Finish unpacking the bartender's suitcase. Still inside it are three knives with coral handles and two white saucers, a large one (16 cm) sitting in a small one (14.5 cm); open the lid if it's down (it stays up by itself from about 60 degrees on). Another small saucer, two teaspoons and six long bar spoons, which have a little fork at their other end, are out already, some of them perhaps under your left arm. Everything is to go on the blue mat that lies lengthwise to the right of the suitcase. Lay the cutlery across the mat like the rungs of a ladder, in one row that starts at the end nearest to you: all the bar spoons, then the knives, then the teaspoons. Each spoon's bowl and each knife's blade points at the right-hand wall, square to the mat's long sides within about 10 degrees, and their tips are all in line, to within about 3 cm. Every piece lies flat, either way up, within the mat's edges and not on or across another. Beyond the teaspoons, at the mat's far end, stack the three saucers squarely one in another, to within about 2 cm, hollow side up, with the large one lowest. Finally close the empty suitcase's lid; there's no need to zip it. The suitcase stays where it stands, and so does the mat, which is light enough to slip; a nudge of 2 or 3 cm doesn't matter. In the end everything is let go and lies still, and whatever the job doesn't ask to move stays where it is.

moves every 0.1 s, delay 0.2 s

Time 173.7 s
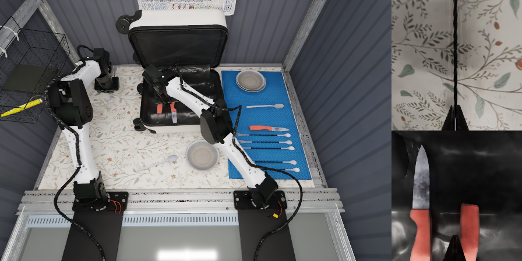C559 R469693410497588547599498511000 L397696423485595526599514507003

R499498500
R499503499
R499506499
R500506500
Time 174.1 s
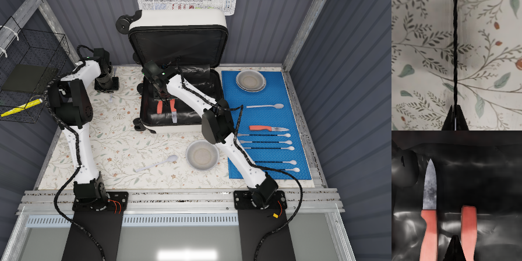C559 R468688410495586550599499511000 L397696423485595526599514507003

R500506500
R501505501
R500504500
R500503500
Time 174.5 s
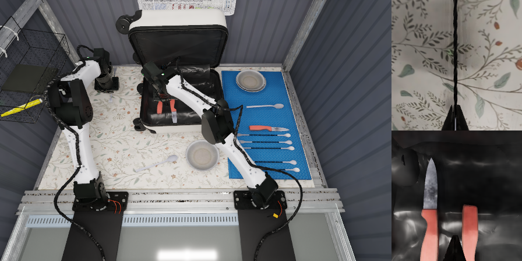C559 R468689410495586550599499512000 L397696423485595526599514507003

R500502501
R500502501
R503501499499499500500
R505500497499498500500
R509498494499497500519
R509489494500496501519
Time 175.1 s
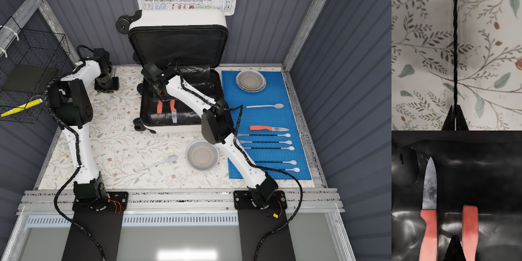C559 R469690410496587550599498512000 L397696423485595526599514507003

R505482497502496504514
R502480499503496505521
R503486498502496505520
R504491498501496504511
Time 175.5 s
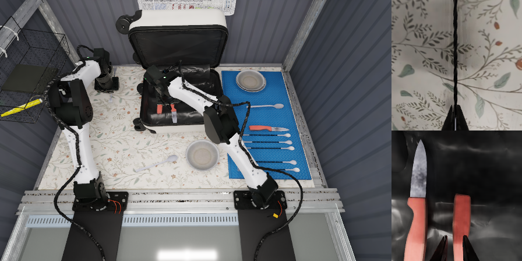C559 R472691406497587548599495515023 L397696423485595526599514507003

R505492498500496503500
R504491500500496504500
R502491501500497504500
R501492502500498504500
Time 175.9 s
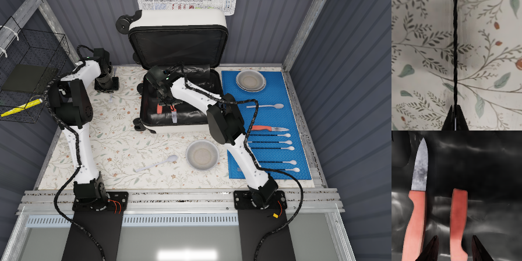C559 R473690405495587549598496518039 L397696423485595526599514507003

R500492503500499503500
R500494502
R501494501
R501494501
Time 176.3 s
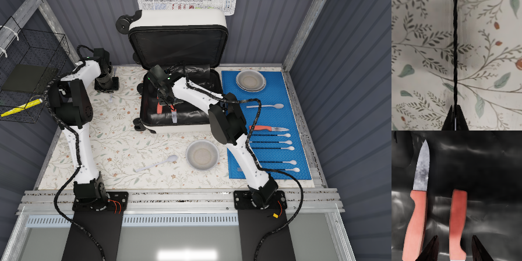C559 R473689405493587549598497520039 L397696423485595526599514507003

R501494501
R500495500
hold
hold
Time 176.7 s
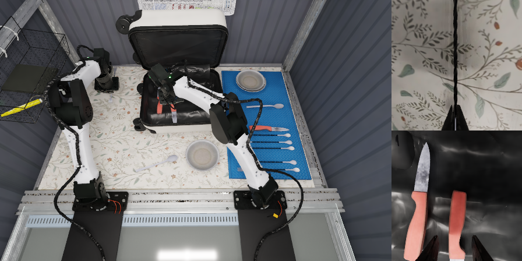C559 R474688405491587549598499520039 L397696423485595526599514507003

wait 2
R500504503
R499508507
R499515509
R498522510
R498532510
R497540509
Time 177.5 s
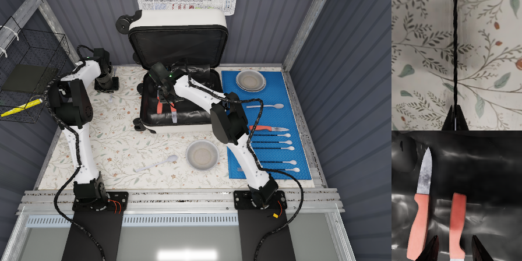C559 R474687406490586550598500520039 L397696423485595526599514507003

R497545507
R499548505497500497500
R500543504497500497500
R501538503497501498500
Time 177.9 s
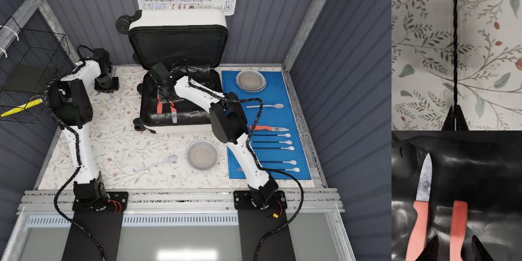C559 R473689408489585551598501520039 L397696423485595526599514507003

R501532502498501498500
R501530501498501497500
R501530500497501497500
R501528500497501497500
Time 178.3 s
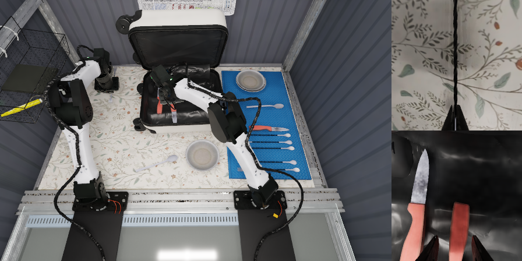C559 R473692409489585552598501520039 L397696423485595526599514507003

R502528501497501497500
R502525500497500497500
R502515500498500498461
R501505500500500500461
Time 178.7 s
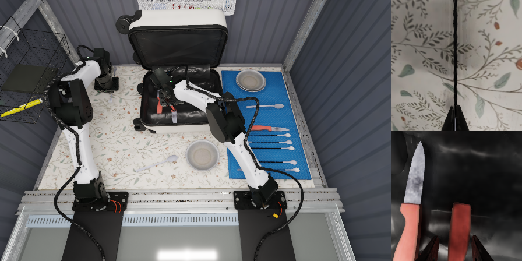C559 R473697409490586550598500520039 L397696423485595526599514507003

R501500501500500500477
R501500500500500500477
R501500500500500500477
R501493500
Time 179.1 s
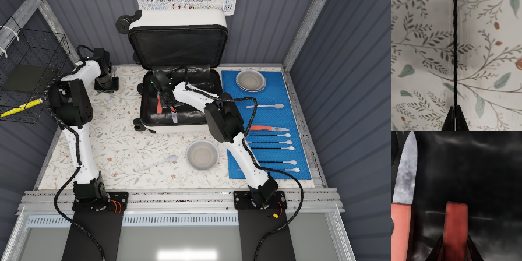C559 R473700409491587549598499520024 L397696423485595526599514507003

R501486500
R501474500
R501461499
R500462500
R501473499
R503486496
R503490496
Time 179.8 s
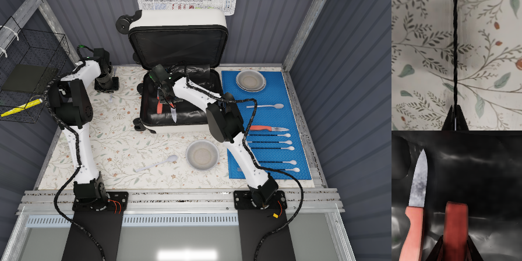C559 R472693410490586550598500520024 L397696423485595526599514507003

R502488498
R501488498
R500488499
R499489500
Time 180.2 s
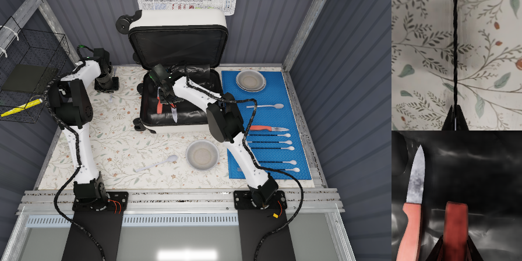C559 R473693409492587549598498520024 L397696423485595526599514507003

R499490500
R499492500
R499494500
R499494500
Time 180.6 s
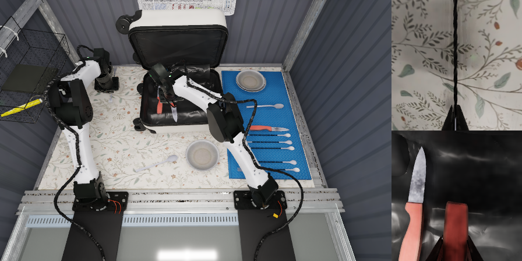C559 R473691409492587549598498520024 L397696423485595526599514507003

R499494500
R499494500
R499494501
R499494501
R499496500
R499497500
hold
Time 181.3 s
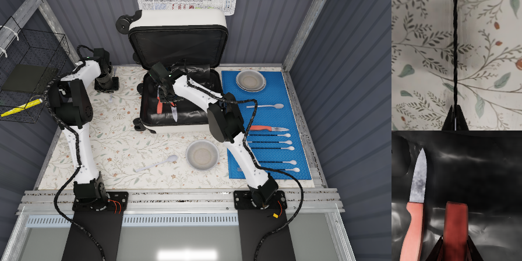C559 R473690409492587549598498520024 L397696423485595526599514507003

hold
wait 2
R502489501502495498490
R505477502504490496490
R511463501506484494490
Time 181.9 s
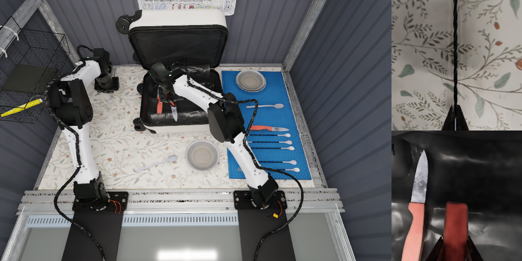C559 R473690409491587549598498520024 L397696423485595526599514507003

R517454500508480492490
R528456496507479490490
R536466493505478488490
R540482492502478488490
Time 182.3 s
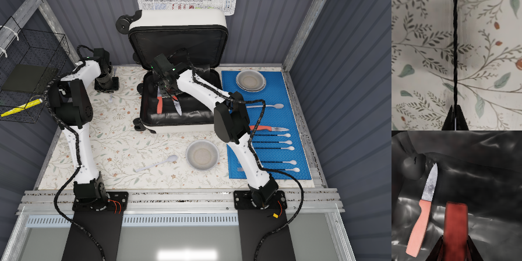C559 R476676409487583554594493534024 L397696423485595526599514507003

R540492492500479489490
R534499493498482491490
R533501494498482493490
R534503493497482494490
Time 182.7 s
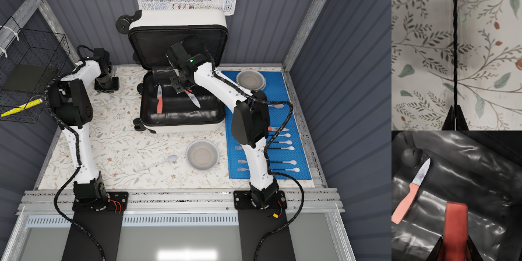C559 R489665406485583554585483550024 L397696423485595526599514507003

R537506491496482495490
R539506492497483496490
R539508491496482496490
R538510490496482497490
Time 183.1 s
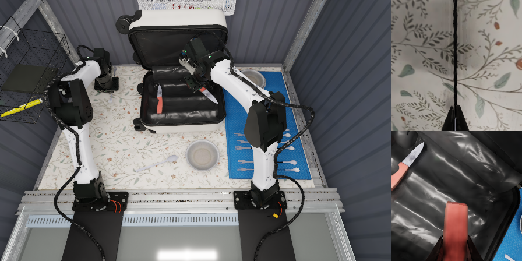C559 R502661405481584551576479562024 L397696423485595526599514507003

R524512492496485498490
R524516490495486498490
R526518489495485498490
R534520486494484498490
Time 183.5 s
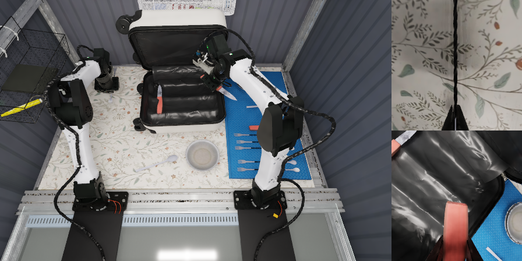C559 R516659403478585548567477571024 L397696423485595526599514507003

R528518489495487499490
R527518488495487500490
R526522487494486500490
R532525484493484500490
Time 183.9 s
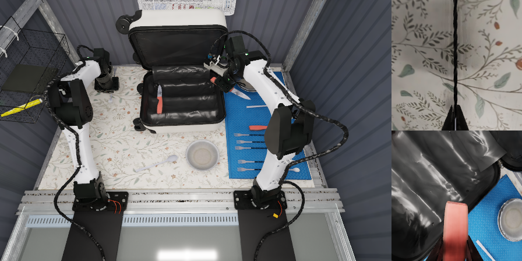C559 R528660402475586545559477577024 L397696423485595526599514507003

R525522487493488501490
R524524486493487501490
R524526484493486502490
R528530481492484502490
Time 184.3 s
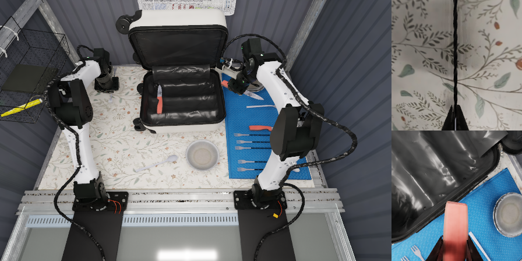C559 R539662400472587542551477583024 L397696423485595526599514507003

R534534481491485503490
R531536481491483504490
R527539480490482504490
R524545479488481505490
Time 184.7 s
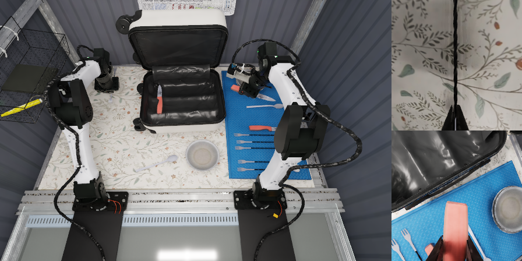C559 R551666397469587537542478588024 L397696423485595526599514507003

R522552479486481506490
R520555478485481507490
R518556478485481508490
R516554478486480509490
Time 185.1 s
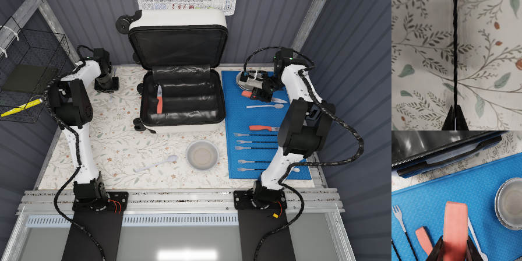C559 R563673395464588530530480593024 L397696423485595526599514507003

R513550479486482510490
R510547480487483510490
R506541482489485510490
R502538481489486510490
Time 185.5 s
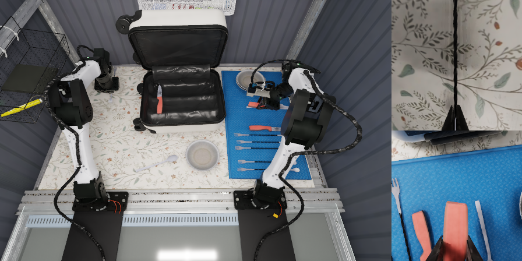C559 R572685392459590517515488598024 L397696423485595526599514507003

R498531482489490510490
R494529484490493509490
R490528485490496509490
R489529485490498508490
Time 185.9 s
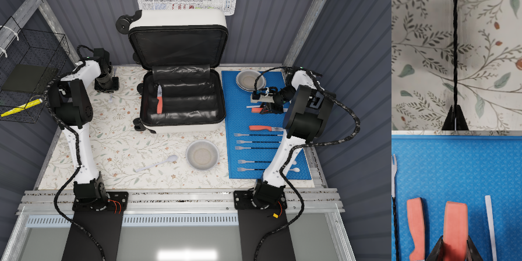C559 R576692391456589510503490599024 L397696423485595526599514507003

R489530486490500508490
R489528485490500508490
R488529484489500509490
R488531483489500509490
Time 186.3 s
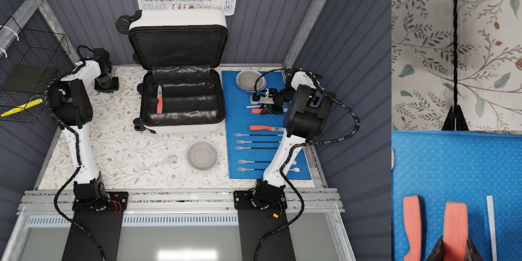C559 R577694391456589510501489599024 L397696423485595526599514507003

R488533482488501509490
R488533482488501508490
R488529482489501508490
R489526483489501508490
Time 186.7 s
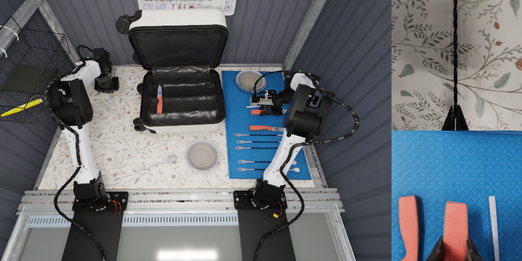C559 R577697391456589510500489599024 L397696423485595526599514507003

R488524482489501508490
R488522482489501508490
R488522482488501508490
R488522481488501509490
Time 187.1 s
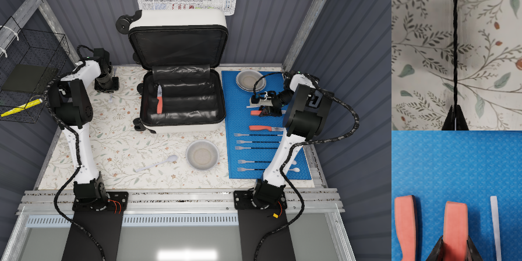C559 R577698391456589511500488599024 L397696423485595526599514507003

R490519483489501508490
R492512485492501506490
R496503492496501503490
R498498496
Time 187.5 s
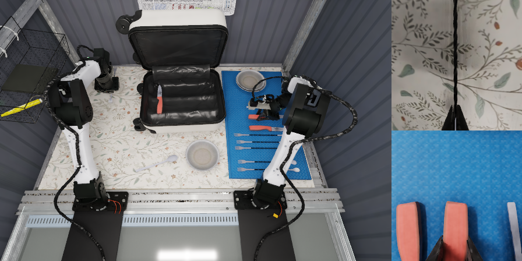C559 R574704388451587504501496600024 L397696423485595526599514507003

R500498499
hold
hold
hold
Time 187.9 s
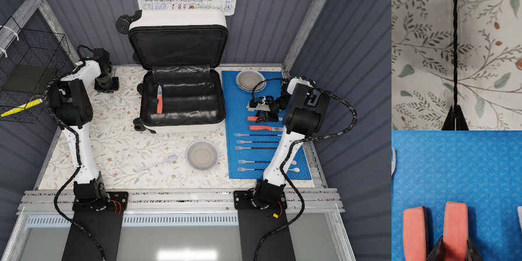C559 R574704387449586502501498600024 L397696423485595526599514507003

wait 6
R500499501500500500514 L506494493
R500499501500500500513 L512489486
R501499501500500500511 L518482477500502501498
L524471475501502501498
R501493501 L527463475503503501498
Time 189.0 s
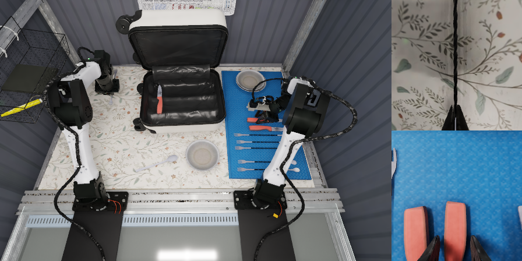C559 R574704387449586502502499600036 L398698419485596523599514506003

R501488501 L526464474503502501498
R501487502 L518476476
R501483502 L518480474500501500498
R501478502 L519481471499501500498
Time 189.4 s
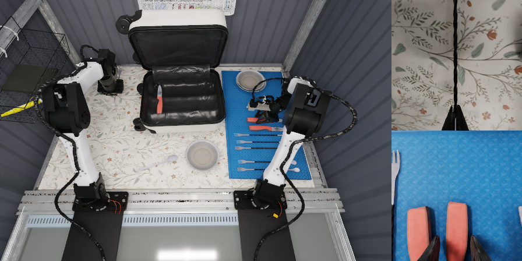C559 R573703386449586501502500600036 L407688412486595526599514502003

R501478502 L518482472
R496475503500504498500 L522478471500502500498
R492474502497508497500 L523478470501503500498
R491477501496508497500 L519483471
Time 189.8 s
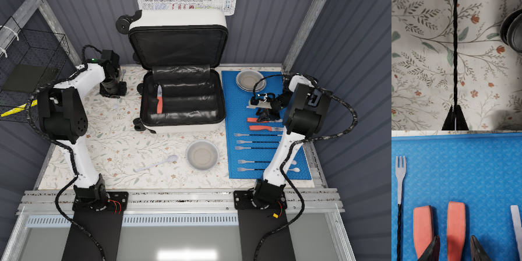C559 R574699386449586501502500600036 L414683405487596526599514499003

R486477502494511496500 L521482470500503499498
R481478501491513495500 L521482470500504498498
R483480501492513495500 L519486471499503499498
R482479501491515494500 L522485470499504498498
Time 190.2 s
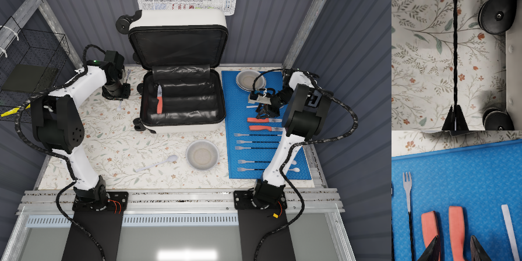C559 R571693387450586502512505599036 L421678397488595528599514494003

R482479500491518493500 L525486468499505497498
R484481501492516494500 L522490470499505497498
R482480500492517494507 L524489468499506496498
R481480500492518493507 L526489468499506495498
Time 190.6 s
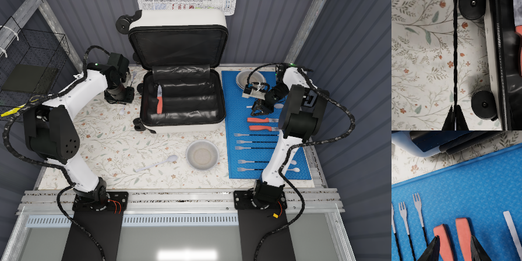C559 R564688387452588500526515595036 L428673388491595530598513488003

R483483500493516493500 L524492470498505496498
R481481500493517493500 L527494468497507495498
R480481500493519494500 L528496466496507494498
R483483501494517494500 L524498468496507495498
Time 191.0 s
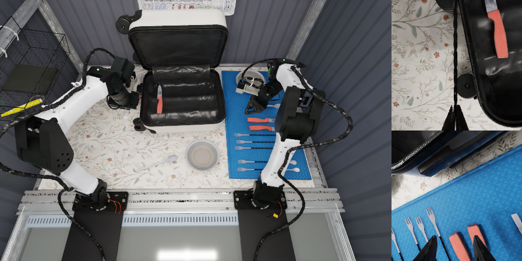C559 R557684386455589498541523588042 L436669380496595531597511480003

R481482499495517494508 L526498467495507494498
R479481499495519494508 L528499466495508494498
R482482499496517494500 L525500469495507494498
R480482499496517494500 L527501466495508494498
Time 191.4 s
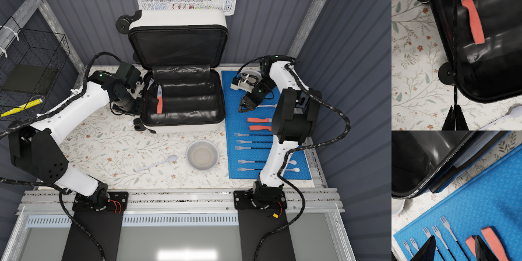C559 R551680384458591496556529578048 L444668372503595530596506471003

R480482499496519494500 L527501465495507494498
R482484500497517495500 L524501468495507494498
R480483498497517495500 L526502467495507494498
R479482498497519495500 L527502467495507494498
